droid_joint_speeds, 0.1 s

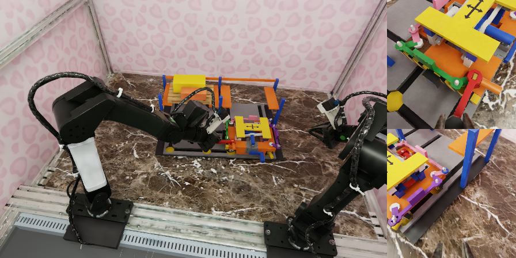R joints -35 90 58 -44 -54 -75, 329 -363 140, 56 59 -58, 72 -69 0, 19. L joints -49 94 48 8 1 1, 282 -35 95, 47 -60 -65, -78 -63 2, 17. Camera -278 -32 746, 67 10 -74, 15 -99 0

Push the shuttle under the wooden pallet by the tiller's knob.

[0.00, 0.00, 0.00, 0.00, 0.00, 0.00, 0.80, 0.04, 0.04, 0.04, 0.00, 0.03, 0.03, 0.88]
